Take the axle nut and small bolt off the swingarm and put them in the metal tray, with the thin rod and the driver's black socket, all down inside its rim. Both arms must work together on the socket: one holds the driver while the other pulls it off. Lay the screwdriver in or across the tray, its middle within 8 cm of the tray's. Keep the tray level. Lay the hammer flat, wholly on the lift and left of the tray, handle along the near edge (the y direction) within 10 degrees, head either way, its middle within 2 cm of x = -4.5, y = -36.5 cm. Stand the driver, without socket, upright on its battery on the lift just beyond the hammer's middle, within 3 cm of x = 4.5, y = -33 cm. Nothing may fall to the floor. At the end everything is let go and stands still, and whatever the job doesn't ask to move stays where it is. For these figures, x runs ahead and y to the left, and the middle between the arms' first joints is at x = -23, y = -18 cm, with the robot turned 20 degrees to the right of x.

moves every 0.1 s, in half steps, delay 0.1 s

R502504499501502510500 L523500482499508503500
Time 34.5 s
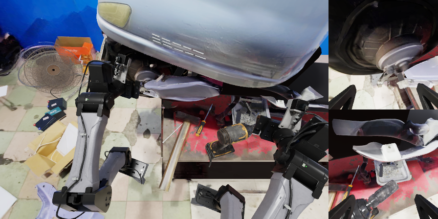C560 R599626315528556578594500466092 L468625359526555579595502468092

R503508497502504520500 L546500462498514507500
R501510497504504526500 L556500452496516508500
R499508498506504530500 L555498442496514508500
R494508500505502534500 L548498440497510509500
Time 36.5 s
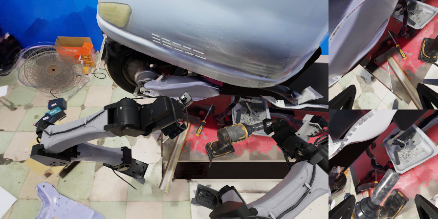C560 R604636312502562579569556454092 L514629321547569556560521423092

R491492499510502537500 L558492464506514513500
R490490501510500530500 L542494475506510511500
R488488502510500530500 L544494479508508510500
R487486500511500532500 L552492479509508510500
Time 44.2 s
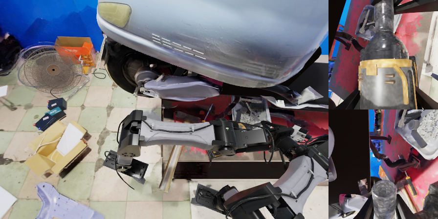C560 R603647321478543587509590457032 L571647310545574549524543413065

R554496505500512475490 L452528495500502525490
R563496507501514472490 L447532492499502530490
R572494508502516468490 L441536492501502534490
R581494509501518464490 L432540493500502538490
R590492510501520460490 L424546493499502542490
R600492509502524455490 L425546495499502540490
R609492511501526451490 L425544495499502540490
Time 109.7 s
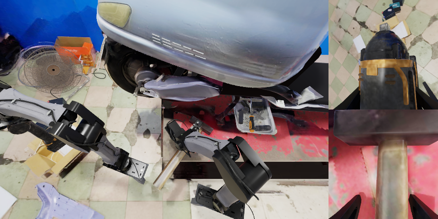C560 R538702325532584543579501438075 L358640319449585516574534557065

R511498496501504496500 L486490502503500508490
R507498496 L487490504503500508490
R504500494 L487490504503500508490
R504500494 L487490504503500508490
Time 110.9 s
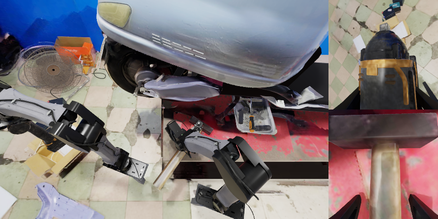C560 R540701324536583542577499437075 L358640319449585516574534557065

R496488514507500502460 L485490505501500508490
R496466518511500501460 L485490505501500508490
R495444525515500499460 L486490502503500508490
R495426525515500499460 L485490501503500508490
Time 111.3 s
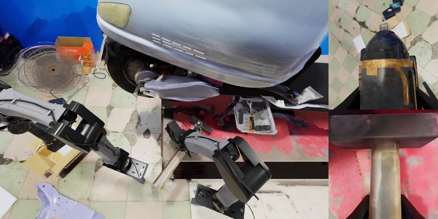C560 R540701324536583542577499437044 L358640319449585516574534557065

R495408525513502500460 L486490502503500508490
R495394525515500501490 L487490504503502508490
R490384533520500504490 L485490505503500508490
R502390520527514506490 L485490505503500508490
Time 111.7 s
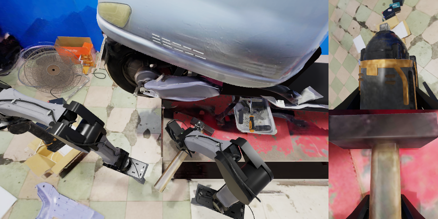C560 R541699321538585537578492437044 L358640319449585516574534557065

R514400504529528505490 L487490504503500508490
R532410483528540503490 L487488504503500508490
R544418467527548499490 L487490504501500508490
R536424482527538498490 L485490505503500508490
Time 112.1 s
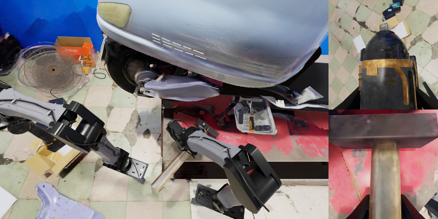C560 R544693316541585532569493428044 L358640319449585516574534557065

R547432489526540496490 L485490505503500508490
R559440493523542494490 L487490504503500508490
R575444505523550492490 L487490504501500508490
R591450514520554491490 L485490505503500508490
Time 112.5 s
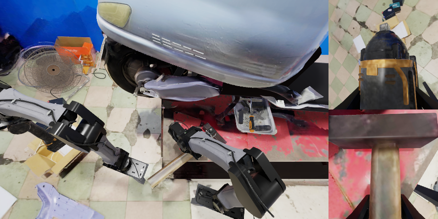C560 R549691311547585524553495416044 L358640319449585516574534557065

R598456523518556490490 L486490502503500508490
R595460528515552489490 L486490502503500508490
R590466531513550487490 L485490505503500508490
R587470533510548486490 L487490504503500508490
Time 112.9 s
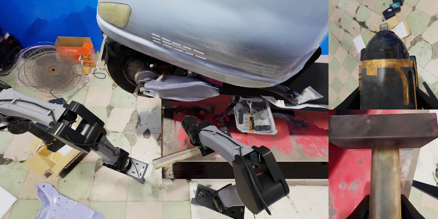C560 R563691311552585510525497403044 L358640319449585516574534557065

R580474533510546486490 L487490504503500508490
R573474531510544486490 L487490504503500508490
R559484527509532489490 L485490505503500508490
R545492523507520489490 L487490504503500508490
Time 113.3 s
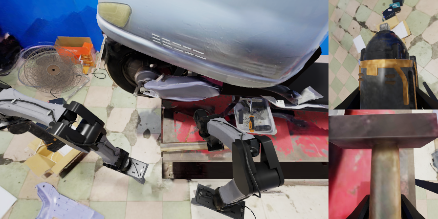C560 R574694313554584496498496400044 L358640319449585516574534557065

R528500522508510491490 L487490504503500508490
R518502523508504493490 L487490504503500508490
R513502525510500492490 L487490504503500508490
R514494518508500491490 L487490504503500508490
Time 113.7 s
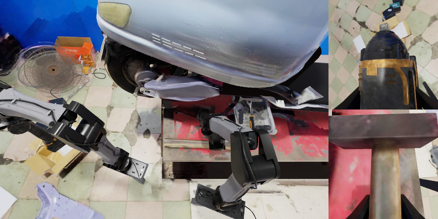C560 R577698314554584492491496400044 L358640319449585516574534557065

R517492513505500490490 L485490505503500508490
R516492511503500491490 L487490504503500508490
R518494511503500491490 L485490505501500508490
R516498510504498492490 L485490505503500508490
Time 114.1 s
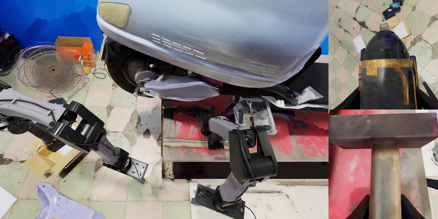C560 R576701315553584493491497400044 L358640319449585516574534557065

R515502508502498493490 L486490502503500508490
R514502504500498494490 L484490503503500508490
R514502504500498494490 L485488505503502508490
R514500504500498494490 L487490504503500508490
R514500504500498494490 L487490504503500508490
R514500504500498494490 L487490504503500508490
R514500504500498494490 L485490505503500508490
R512500504500498494490 L485490505503500508490
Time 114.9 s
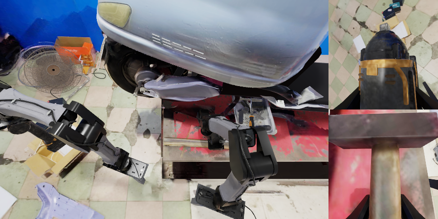C560 R577701315554584493491498400044 L358640319449585516574534557065

R512500504 L487488504503500508490
R508500504 L487488504501502508490
R505502503 L485490505501500508490
R505502503 L485490505503500508490
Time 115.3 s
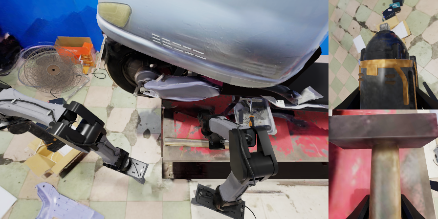C560 R578701315555583494491498400044 L358640319449585516574534557065

L487488504503500508490
L486490502503500508490
L487490504503500508490
L487490504503500508490
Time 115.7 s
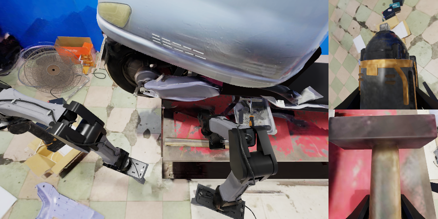C560 R579701316556582494491498400045 L358640319449585516574534557065

L487490504503502508490
L487490504503500508490
L487490504503500508490
R501492502502500499490 L487490504503500508490
R506482506503500495490 L487490504503500508490
R502480512504498494490 L487490504503500508490
R499478515504496494490 L487490504503500508490
R496484514503496497490 L487490504503500508490
R494488513 L485490505503500508490
R493490511 L487490504503500508490
R490496509502496499490 L487490504503500508490
R490502508501498502490 L487490504501500508490
R489502506 L485490505501500508490
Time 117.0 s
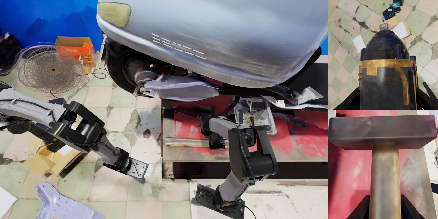C560 R579701316557582494492499400044 L358640319449585516574534557065

R489502506 L487490504503500508490
R489502506 L486490502503500508490
R489502506 L484490503503500508490
R489502506 L485490505503500508490
R487502506 L487490504503500508490
R487502506 L487490504503500508490
R487502506 L487490504503500508490
R489502506 L485490505503500508490
R489502506 L485490505503500508490
R489502506 L487488504503500508490
R487502506 L485488505503500508490
R487502506 L485490505503500508490
R487502506 L487490504501500508490
R492488509503498501490 L487490504503500508490
R496474512504498499490 L486490502503500508490
R498462513503496497490 L486490502503500508490
R498452513505496496490 L487490504503500508490
R496454514505496496490 L487490504503500508490
R496456514505496496490 L487490504503500508490
R496466512 L487490504503500508490
R494474513504496499490 L487490504503500508490
R493480511 L487490504501500508490
R493482511502498499490 L487490504501500508490
R490488509 L484490503503500508490
R490492508501498502490 L486490502503500508490
R488498508 L486488502503500508490
R489502506 L487490504503502508490
R487502506 L485490505503500508490
R489502506 L485490505503500508490
R489502506 L487490504503500508490
R489502506 L487488504503500508490
R487502506 L485490505503502508490
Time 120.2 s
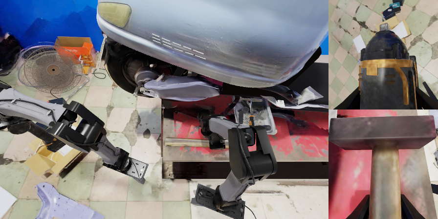C560 R579701316558581494492499400044 L358640319449585516574534557065

R487502506 L487490504503500508490
R487502506 L487490504503500508490
R487502506 L485490505503502508490
R487502504 L485490505503500508490
R489502504500500506490 L487490504503500508490
R489502504500500506490 L487490504503500508490
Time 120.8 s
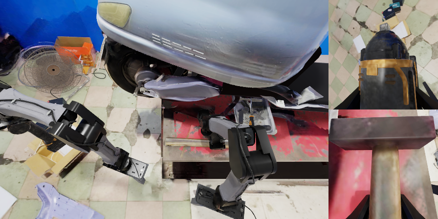C560 R579701316558581494492499400044 L358640319449585516574534557065

R487502504500500506490 L487488504503500508490
R487502504500498506490 L487490504503500508490
R489502504500500506490 L487490504503500508490
R489482506501498504490 L485490505503500508490
R492460509503498501490 L485490505503500508490
R495440510504498499490 L487488504501500508490
R497420511 L487490504503500508490
R499414509 L487490504503500508490
R503410503504498494490 L487490504503500508490
R506418500504496492490 L485488505501500508490
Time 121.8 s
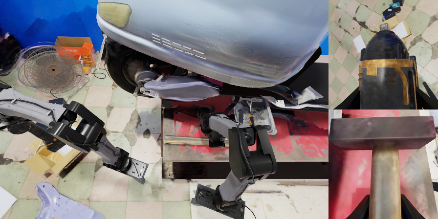C560 R578699317556583494492498400044 L358640319449585516574534557065

R506424500506496492490 L487490504503500508490
R506442498506498494490 L487490504503500508490
R504458499506498494490 L486488502503500508490
R502470499505498496490 L485488505503500508490
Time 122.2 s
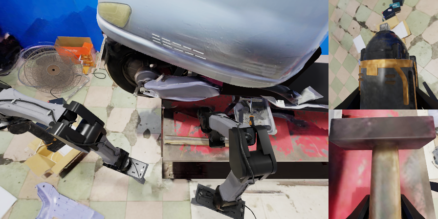C560 R578699317556583493492497400044 L358640319449585516574534557065

R501480497505498496490 L487490504503500508490
R501486496 L487490504503500508490
R501484496 L487490504503500508490
R501484496 L487490504503500508490
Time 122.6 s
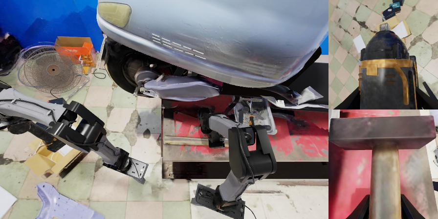C560 R578700317555583494492498400044 L358640319449585516574534557065

R501488496501498497490 L487490504503500508490
R500490494 L487490504503500508490
R498494494 L487490504503500508490
R498500494 L487490504503500508490
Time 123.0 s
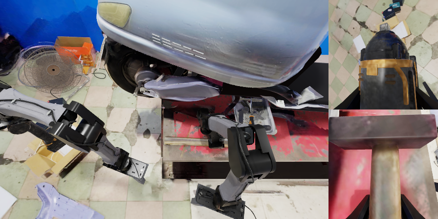C560 R578701317556583494492498400044 L358640319449585516574534557065

R497502492 L487490504501500508490
R498502494 L487490504503500508490
R498502494 L484490503503500508490
R498502494 L486490502503500508490
R497502492 L487490504503500508490
R498502494 L487490504503502508490
R498502494 L485490505503500508490
R498502494 L485490505503500508490
R498502494 L487490504501500508490
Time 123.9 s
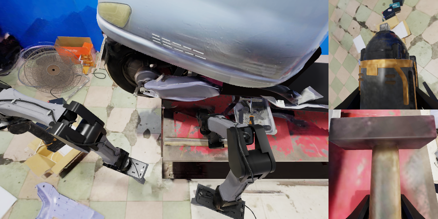C560 R578701317558582495493499400045 L358640319449585516574534557065

R496502495 L487490504503500508490
R496502495 L485490505503500508490
R496502495 L484490503503500508490
R496502495 L487490504503500508490
R496502495 L485490505503500508490
R496502495499500504524 L487490504503500508490
R498502494499502504524 L487488504503500508490
R496502495499500504522 L487490504503500508490
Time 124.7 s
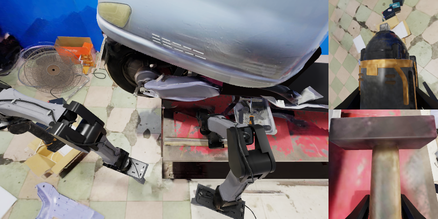C560 R578701317558582495493499400056 L358640319449585516574534557065

R497496497 L487490504503500508490
R497496497 L487490504501500508490
R497496497 L487490504503500508490
R497496497 L487490504503500508490
R495458497 L486490502503500508490
R495420497 L485490505503500508490
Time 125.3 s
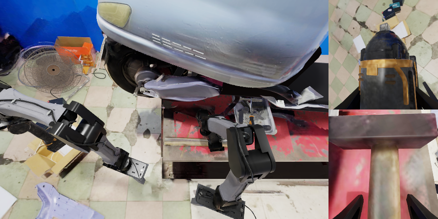C560 R578702317557582495493499400068 L358640319449585516574534557065

R482394502501492497500 L485490505503500508490
R470384504501484491500 L487490504503500508490
R453408497498472482500 L487490504503500508490
R447426492497466472500 L485490505503500508490
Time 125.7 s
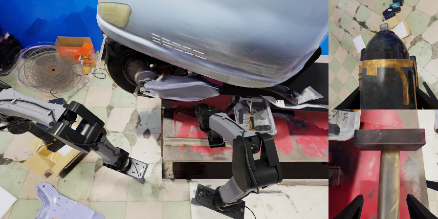C560 R574689319557582502499502400068 L358640319449585516574534557065

R448436494499464466495 L485488505501500508490
R448434502505464465495 L487490504503500508490
R449432512510462465494 L486490502503500508490
R448432515512462465500 L486490502503500508490
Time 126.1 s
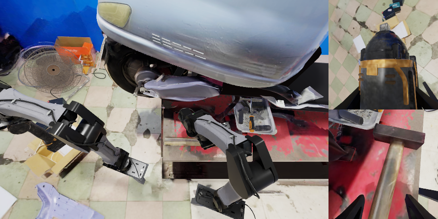C560 R562682319565575515523499403063 L358640319449585516574534557065

R447432519511462463500 L487490504501500508490
R446434522513462462500 L487490504501500508490
R446436526510460461495 L487490504503500508490
R444440529510460461495 L486490502503500508490
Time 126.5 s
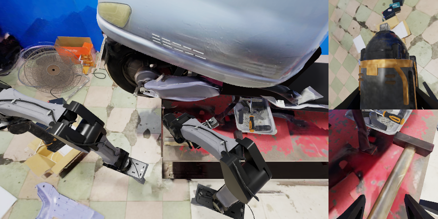C560 R551674322568565534545500410060 L358640319449585516574534557065

R442438536508458460495 L486490502503500508490
R439438539508456460500 L485490505503500508490
R438436543505454458500 L485490505503500508490
R435436547505452458500 L487490504503500508490
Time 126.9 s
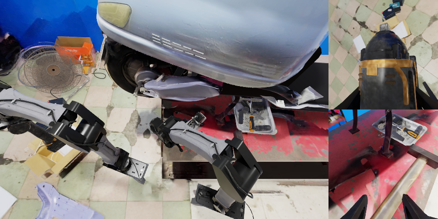C560 R541667326567554551562497422055 L358640319449585516574534557065

R431438552505452458495 L487490504503500508490
R425440559508450461495 L487490504503500508490
R442454547510464472500 L487490504503500508490
R437452546513464475500 L487490504503500508490
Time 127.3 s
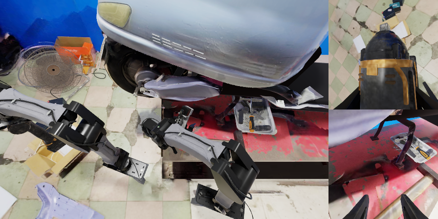C560 R532661331561543566578484439050 L358640319449585516574534557065

R431446546513462475500 L485490505503500508490
R417442548514456472495 L487490504503500508490
R414436545516454472495 L487488504503500508490
R409430543520458472494 L485488505503500508490
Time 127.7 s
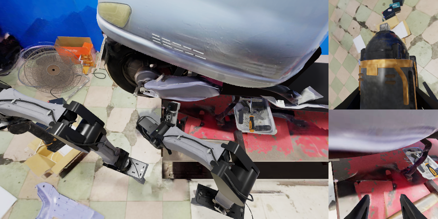C560 R522658337551536578586471457047 L358640319449585516574534557065

R402424541523462474500 L485490505503500508490
R414428534523472480500 L485490505503500508490
R416432528523476480500 L487490504503500508490
R413440522523476475500 L486490502503500508490
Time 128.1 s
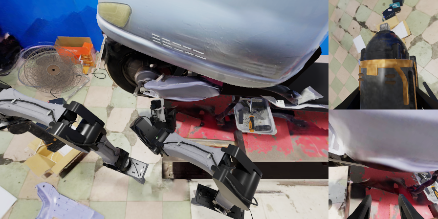C560 R509653342538527589588459475043 L358640319449585516574534557065

R426454518521480480500 L485490505503500508490
R419462516518478479493 L487490504503500508490
R415462517518476477493 L487490504503502508490
R427464514516480484500 L487490504501500508490
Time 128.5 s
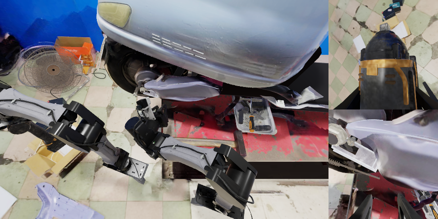C560 R498648344529516594583447484038 L358640319449585516574534557065

R422464511516478484500 L485490505501502508490
R416462513516474484500 L487488504503500508490
R426466512514476491500 L486490502503500508490
R425462514515474493500 L485490505503500508490
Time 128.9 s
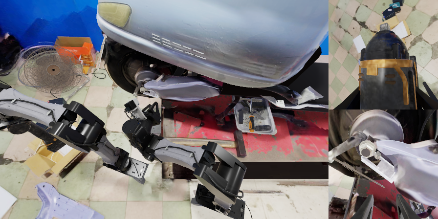C560 R489647346522510597575434490037 L358640319449585516574534557065

R428452517516474497500 L487490504501500508490
R432452516517476501500 L487490504503500508490
R444460523515480506500 L486490502503500508490
R456466525512486511500 L486490502503500508490
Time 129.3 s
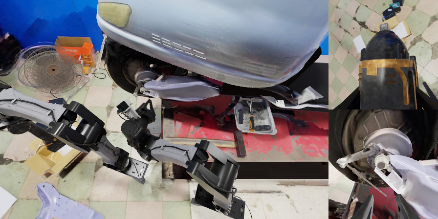C560 R483645347514506599568427495037 L358640319449585516574534557065

R461468528511488515500 L487490504503500508490
R468468523509490516500 L485490505503500508490
R474474523509492516500 L485490505503500508490
R482476527509494516500 L487488504503500508490
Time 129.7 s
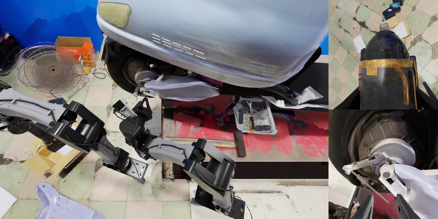C560 R479644349511505599567426497037 L358640319449585516574534557065

R485480532509494516500 L487490504503500508490
R485480532509494516500 L485490505503500508490
R485478530509494516500 L485490505503500508490
R482474523509494516500 L487490504503500508490
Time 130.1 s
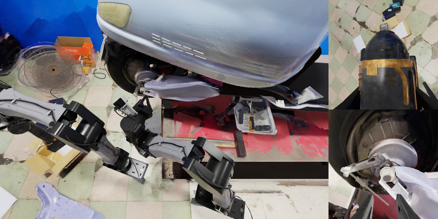C560 R480644352511505599567426497037 L358640319449585516574534557065

R480474517509494516500 L487490504503500508490
R482476514509494516500 L487488504503500508490
R482478514509494516500 L487490504503500508490
R484478514509494516500 L487490504501500508490
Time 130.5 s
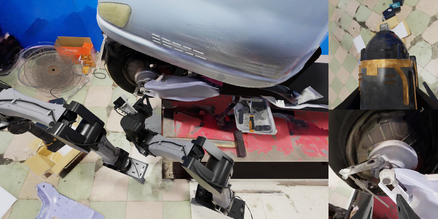C560 R479644353510505599567426497037 L358640319449585516574534557065

R484478514509494516500 L485490505503500508490
R487478511509496514500 L487490504503500508490
R492480507506498513500 L486490502503500508490
R495486504505498509500 L485490505503500508490
